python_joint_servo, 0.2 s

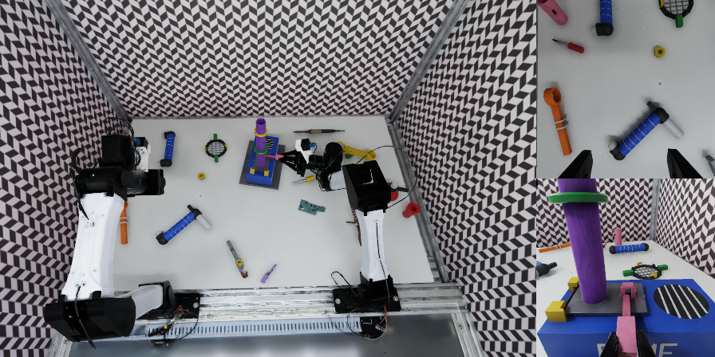R joints 9 141 75 67 -70 1, 480 -68 84, 19 98 -1, 98 -19 0, 13. L joints 4 73 79 -68 2 3, 296 321 245, 47 0 -88, 0 -100 0, 59. Camera -92 19 943, 49 -3 -87, -3 -100 2
right.servo_j([0.156, 2.458, 1.305, 1.174, -1.219, 0.016])
right.gripper.move(0.013)
left.servo_j([0.076, 1.276, 1.385, -1.187, 0.027, 0.057])
left.gripper.move(0.059)

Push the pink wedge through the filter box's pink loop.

right.servo_j([0.168, 2.468, 1.325, 1.168, -1.206, 0.013])
right.gripper.move(0.000)
left.gripper.move(0.060)
